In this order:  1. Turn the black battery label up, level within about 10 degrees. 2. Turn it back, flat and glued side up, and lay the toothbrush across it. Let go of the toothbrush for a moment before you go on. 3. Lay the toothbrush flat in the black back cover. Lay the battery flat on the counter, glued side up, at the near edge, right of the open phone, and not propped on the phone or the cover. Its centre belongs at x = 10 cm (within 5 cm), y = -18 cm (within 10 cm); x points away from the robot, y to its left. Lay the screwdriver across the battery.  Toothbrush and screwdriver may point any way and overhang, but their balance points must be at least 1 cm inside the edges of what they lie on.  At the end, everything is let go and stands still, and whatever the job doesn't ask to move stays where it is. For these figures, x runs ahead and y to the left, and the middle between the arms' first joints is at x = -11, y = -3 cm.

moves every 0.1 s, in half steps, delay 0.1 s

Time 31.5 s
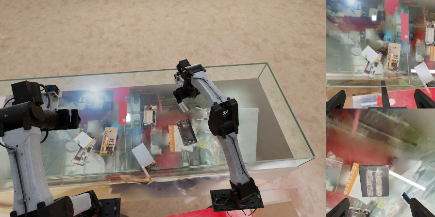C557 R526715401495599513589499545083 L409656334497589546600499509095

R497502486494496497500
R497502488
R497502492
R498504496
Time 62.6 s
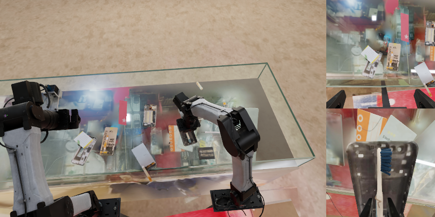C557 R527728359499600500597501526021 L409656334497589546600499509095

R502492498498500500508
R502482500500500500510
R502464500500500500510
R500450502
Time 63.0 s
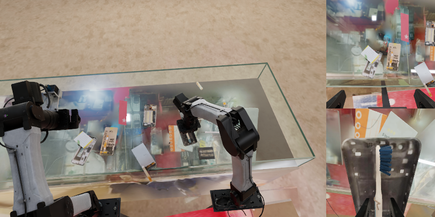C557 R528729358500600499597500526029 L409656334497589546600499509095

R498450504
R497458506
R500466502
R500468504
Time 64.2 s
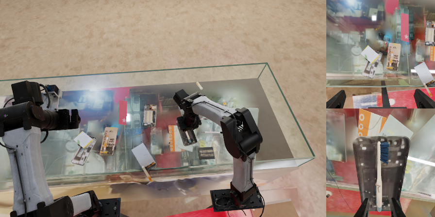C557 R527722358499600500596501526031 L409656334497589546600499509095

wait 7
R510486501500494498500
R518468502500488498500
R538460504500464498500
R556454503502444500500
R572458503502424500500
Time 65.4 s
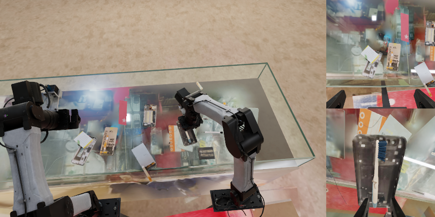C557 R531719360500600500592501538031 L409656334497589546600499509095

R578468500500412498500
R581486492498404496500
R582498488496398496500
R582502488496396496500
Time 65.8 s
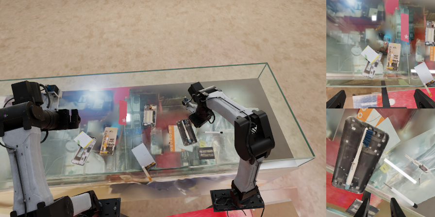C557 R543714362499600501570500572031 L409656334497589546600499509095

R579502492498396498500
R573504493498398498500
R569508493500402498500
R551512495500418498500
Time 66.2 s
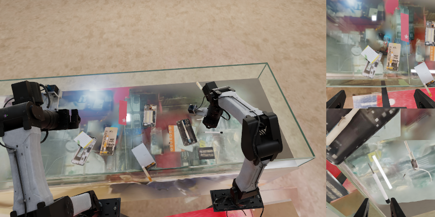C557 R554715362500600500536500593031 L409656334497589546600499509095

R539514494502432500500
R520508496502454500500
R511504495502472500500
R505500494502486500500
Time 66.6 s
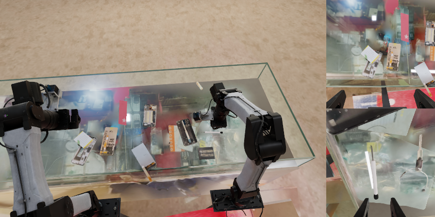C557 R560717362500600500506500600031 L409656334497589546600499509095

R503500492500492500500
R503500490
R503500490
R503500492
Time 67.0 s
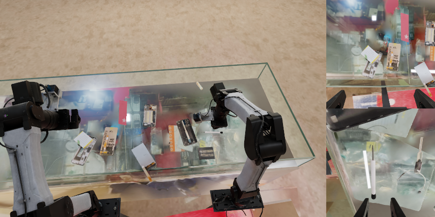C557 R560717362500600500501500600031 L409656334497589546600499509095

R503500494
R502500496
hold
hold
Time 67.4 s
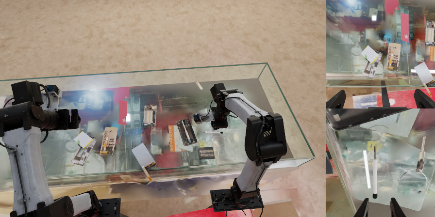C557 R560717361500600500501500600031 L409656334497589546600499509095

hold
R501526490
R504550482500504500500
R504568484
R500570500
R496552518508504501500
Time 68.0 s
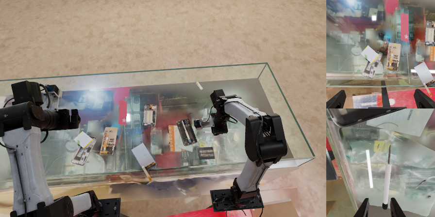C557 R561724356501600497501503600031 L409656334497589546600499509095

R496546522506504501500
R498534516
R499526510
R500518504498504500495
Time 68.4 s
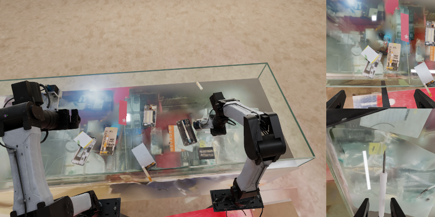C557 R561728358500600501501499600031 L409656334497589546600499509095

R500514502498502500495
R500514500496502500492
R500514500496502500492
R500514500496502500492
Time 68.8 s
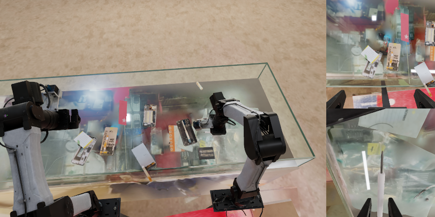C557 R561728359500600502501498600021 L409656334497589546600499509095

R500514500496504500492
R500514500496504500492
R500512500496502500494
R500508502498502500495
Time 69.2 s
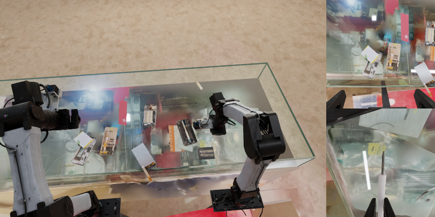C557 R561730358500600500501500600010 L409656334497589546600499509095

R500502504500502500495
R500502504502502500495
R500502504502502500495
R500488504500500500495
